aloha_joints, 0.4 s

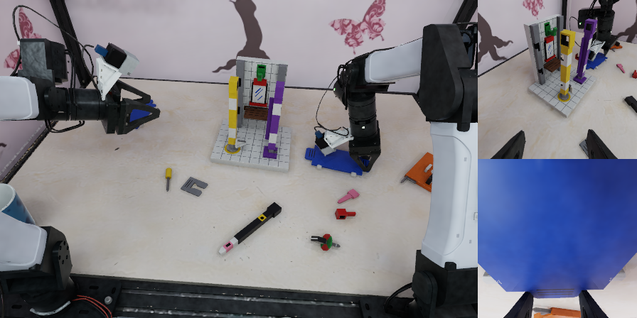R joints 9 124 90 -63 19 -66, 375 -301 19, -9 -34 -94, 97 -24 0, 43. L joints 10 72 39 -6 61 35, 317 205 191, 51 -80 -31, -84 -54 -1, 58. Camera -193 5 543, 72 2 -69, 5 -100 3
[0.167, 1.256, 0.680, -0.100, 1.065, 0.612, 0.62, 0.150, 2.167, 1.562, -1.108, 0.328, -1.156, 0.46]

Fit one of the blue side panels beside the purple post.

[0.167, 1.256, 0.680, -0.100, 1.065, 0.612, 0.63, 0.034, 2.062, 1.657, -1.159, -0.143, -1.263, 0.00]
